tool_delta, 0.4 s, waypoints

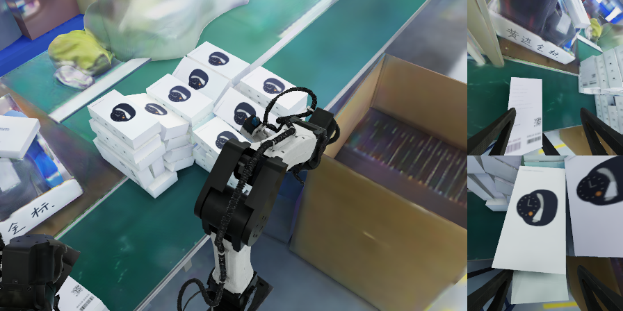R 53 793 613, -48 74 47, 68 -2 73, 93. L -348 722 323, -34 68 65, 52 -44 73, 94. Camera 912, 0 78 63, 100 1 0

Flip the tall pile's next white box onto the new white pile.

R508486492502500501477 L497515500480492487499
